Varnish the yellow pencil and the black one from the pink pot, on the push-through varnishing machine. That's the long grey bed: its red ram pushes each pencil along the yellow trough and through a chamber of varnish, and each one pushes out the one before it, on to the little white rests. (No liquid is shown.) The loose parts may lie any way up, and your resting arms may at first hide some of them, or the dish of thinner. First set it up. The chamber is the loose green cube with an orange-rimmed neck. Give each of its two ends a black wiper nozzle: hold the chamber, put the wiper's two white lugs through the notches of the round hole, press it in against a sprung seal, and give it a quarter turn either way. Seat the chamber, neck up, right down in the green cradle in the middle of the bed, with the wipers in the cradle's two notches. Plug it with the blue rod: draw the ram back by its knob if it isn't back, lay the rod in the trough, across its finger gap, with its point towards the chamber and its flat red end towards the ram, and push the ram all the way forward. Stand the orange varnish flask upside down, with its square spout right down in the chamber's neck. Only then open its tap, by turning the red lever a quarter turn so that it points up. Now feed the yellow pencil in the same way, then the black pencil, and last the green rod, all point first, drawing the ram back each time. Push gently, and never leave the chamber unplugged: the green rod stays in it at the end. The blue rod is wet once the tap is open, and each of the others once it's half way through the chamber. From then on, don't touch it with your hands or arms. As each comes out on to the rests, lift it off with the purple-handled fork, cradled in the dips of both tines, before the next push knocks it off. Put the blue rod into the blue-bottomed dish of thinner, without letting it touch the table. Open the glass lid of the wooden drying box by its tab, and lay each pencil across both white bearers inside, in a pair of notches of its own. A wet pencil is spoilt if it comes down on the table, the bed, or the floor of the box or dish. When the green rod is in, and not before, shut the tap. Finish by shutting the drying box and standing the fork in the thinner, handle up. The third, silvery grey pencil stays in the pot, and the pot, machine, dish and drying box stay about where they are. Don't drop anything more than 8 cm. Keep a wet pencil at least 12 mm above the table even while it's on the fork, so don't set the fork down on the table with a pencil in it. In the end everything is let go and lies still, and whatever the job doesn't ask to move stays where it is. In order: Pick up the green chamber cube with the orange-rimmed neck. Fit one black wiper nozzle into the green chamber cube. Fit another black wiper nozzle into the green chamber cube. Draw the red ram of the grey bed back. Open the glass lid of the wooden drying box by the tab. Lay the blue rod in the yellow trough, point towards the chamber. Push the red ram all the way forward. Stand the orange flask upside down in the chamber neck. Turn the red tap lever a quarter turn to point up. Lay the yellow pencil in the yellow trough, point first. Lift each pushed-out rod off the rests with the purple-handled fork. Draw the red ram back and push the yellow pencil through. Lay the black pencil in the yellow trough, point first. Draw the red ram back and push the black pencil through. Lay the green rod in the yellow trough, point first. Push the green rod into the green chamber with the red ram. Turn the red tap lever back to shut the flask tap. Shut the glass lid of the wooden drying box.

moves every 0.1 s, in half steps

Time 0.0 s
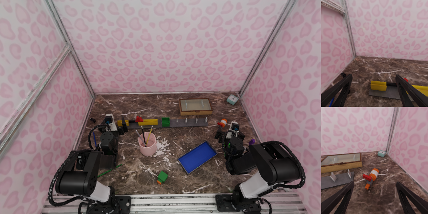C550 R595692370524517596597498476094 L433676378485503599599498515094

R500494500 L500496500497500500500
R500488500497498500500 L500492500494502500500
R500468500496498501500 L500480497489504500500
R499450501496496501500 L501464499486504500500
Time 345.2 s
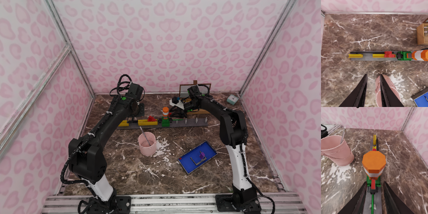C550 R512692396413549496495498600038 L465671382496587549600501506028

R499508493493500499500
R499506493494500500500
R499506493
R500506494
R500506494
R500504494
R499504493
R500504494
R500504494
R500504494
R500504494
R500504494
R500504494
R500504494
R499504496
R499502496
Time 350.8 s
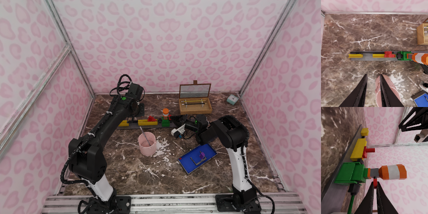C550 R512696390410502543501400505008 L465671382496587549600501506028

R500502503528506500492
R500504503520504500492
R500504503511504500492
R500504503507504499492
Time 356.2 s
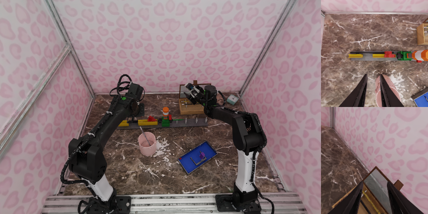C550 R541671431450524583570455555055 L465671382496587549600501506028

R599448568441584557500
R593480559443586554500
R589512555445588549500
R574536548452578540500
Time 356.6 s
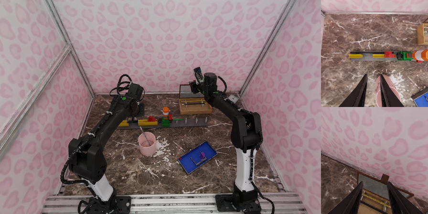C550 R549664440471535589592484536055 L465671382496587549600501506028

R561540541463568531500
R547524527477550520500
R533502518492536511500
R523482511501524507500
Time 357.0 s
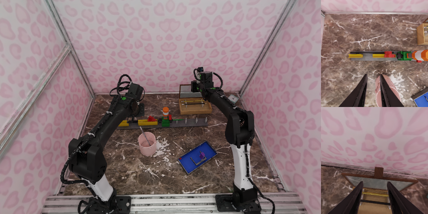C550 R555674445489551586599500512055 L465671382496587549600501506028

R517468511507518504500
R516462513511514503500
R514460514513510501500
R514462514511510500500
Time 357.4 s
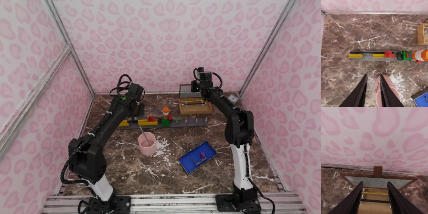C550 R556675445491552585600502509055 L465671382496587549600501506028

R513462513511508500500
R513460513513508499500
R513462513513508499500
R513460513513508499500
R513462513513508499500
R513460513514508500500
R513460513513508499500
R513462513513508499500
R511462514513508499500
R513460513513508499500
R513462513513508499500
R511462514513508499500
R511460514514508500500
R513460513514508500500
R511462514513508499500
R511462514513508499500
R511460514514508500500
R511460514514508500500
R511460514514508500500
R511460514514508500500
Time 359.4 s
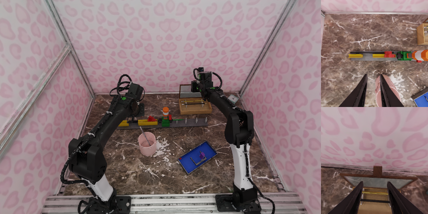C550 R556675445492552585600501509055 L465671382496587549600501506028

R511460514514508500500
R510462513513508501500
R507466510510506501500
R504476507507504501500
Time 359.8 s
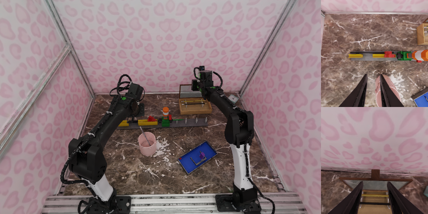C550 R557672446494549587600501506055 L465671382496587549600501506028

R504484504
R503488503
R501490504
R501490507
R501490513
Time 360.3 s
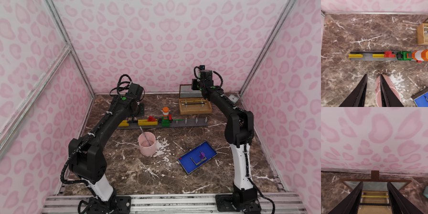C550 R557670447494548588600501506055 L465671382496587549600501506028

R501496521
R501504527503500500500
R503516531
R506526531
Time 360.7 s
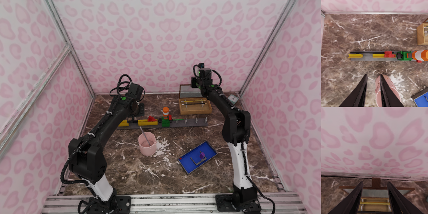C550 R556670451494544589600502506055 L465671382496587549600501506028

R507534530
R508540525
R510542518
R510538516
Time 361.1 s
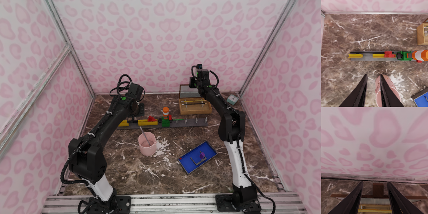C550 R555675456494545589600502506055 L465671382496587549600501506028

R511528511
R510516510
R511506506
R510502504
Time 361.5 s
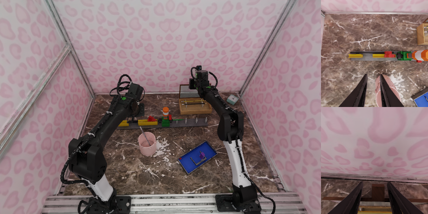C550 R555678456494546589600502506055 L465671382496587549600501506028

R508502503
R508502503
R508504503
R511504503
R510504501
R508504503
R508504503
R508504503
R508504503
R508504503
R508504503
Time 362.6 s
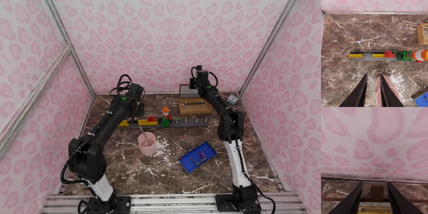C550 R556678457495546589600502505055 L465671382496587549600501506028

R507504501
R506504500
R506504500
R506504500
R506504500
R506504500
R506504500
R506504500
R503504500
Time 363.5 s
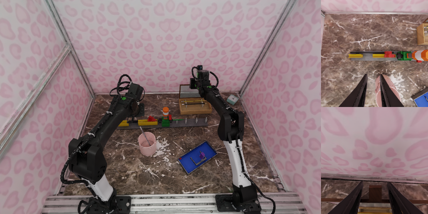C550 R557678457495546589600502505055 L465671382496587549600501506028

R501504499
hold
hold
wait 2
R499502499500500500465
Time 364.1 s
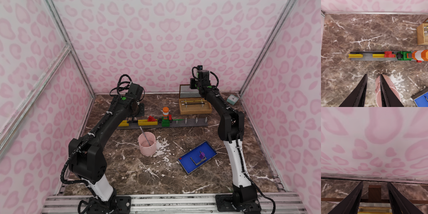C550 R557678457494546589600501506055 L465671382496587549600501506028

R499502499500500500465
R499502499500500500481
hold
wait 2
R500502494497500500507
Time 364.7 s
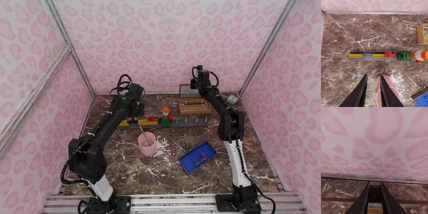C550 R557678457494546589600501506024 L465671382496587549600501506028

R500502489
R501502476492500500500
R501500462486500500500
R503500446477502500500
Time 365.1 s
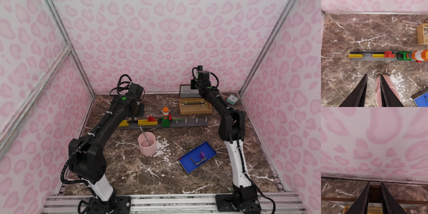C550 R557678456493545589600501507024 L465671382496587549600501506028

R504502434473502499500
R507504425470502499500
R507508422469502500500
R506514424469504500500
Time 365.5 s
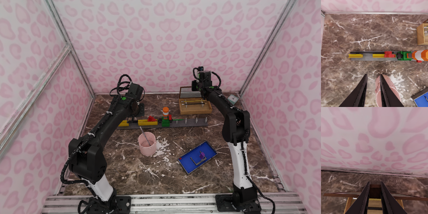C550 R557676449493552585600501507024 L465671382496587549600501506028

R506518424469504500500
R504522422469504500500
R506526421469504500500
R504530422469504500500
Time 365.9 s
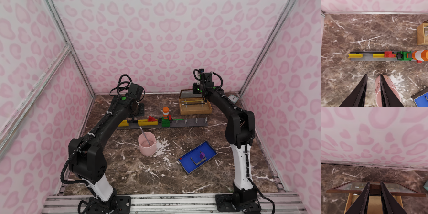C550 R557677442493557582600501508024 L465671382496587549600501506028

R506532424469504500500
R504534428473504501500
R503536429476504501500
R504540431479504501500
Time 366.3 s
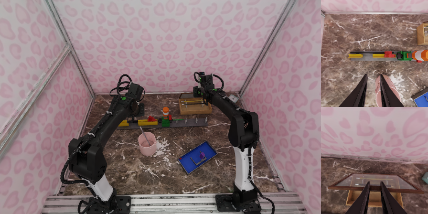C550 R558679434493563578600501508025 L465671382496587549600501506028

R504542436482506501500
R504546439483506503500
R503550441484506501500
R503556443486504503500
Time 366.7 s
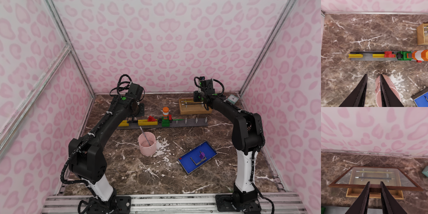C550 R558683428494564577600501507025 L465671382496587549600501506028

R503560446486504503500
R503564452489504503500
R503566455489504503500
R503570460489504503500
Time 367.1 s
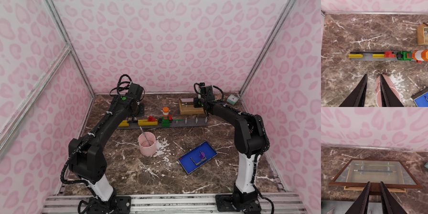C550 R558690421495566575600500507025 L465671382496587549600501506028

R503570466489504503500
R501562476493504504500
R500554483497504503500
R500554483497504503500
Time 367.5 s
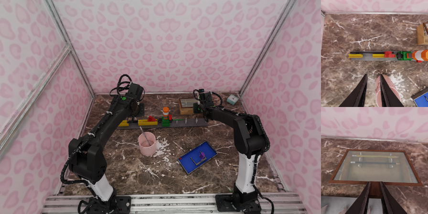C550 R559699417495568573600500507025 L465671382496587549600501506028

R501556484494504503500
R503550486492504503500
R501546487490504501500
R500536489490504501500
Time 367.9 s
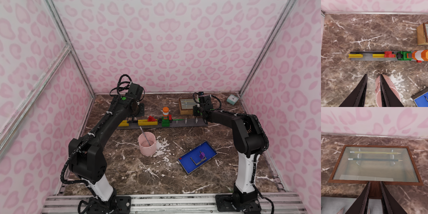C550 R559703415495568573600501507024 L465671382496587549600501506028

R501528490493502501500
R501526490493504501500
R501526490493504501500
R501524490493502501500
